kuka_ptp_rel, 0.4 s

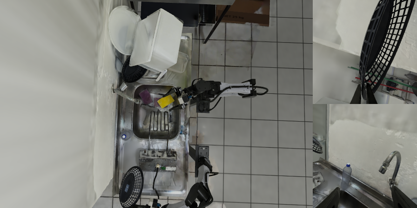R joints 4 44 50 -5 -24 -14, 288 -144 516, 89 46 2, 44 -86 25, 72. L joints 44 116 77 64 78 48, 452 430 421, 81 -58 9, -10 -29 -95, 6. Camera 345 -62 1480, 0 -8 -100, -100 -4 0

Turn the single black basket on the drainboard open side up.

R: PTP_REL {A1 2.25, A2 3.24, A3 -3.32, A4 12.85, A5 -1.98, A6 -0.60}
R: GRIP(66.0)
L: PTP_REL {A1 -3.64, A2 -5.83, A3 -7.84, A4 6.61, A5 -3.52, A6 -9.17}
L: GRIP(0.0)
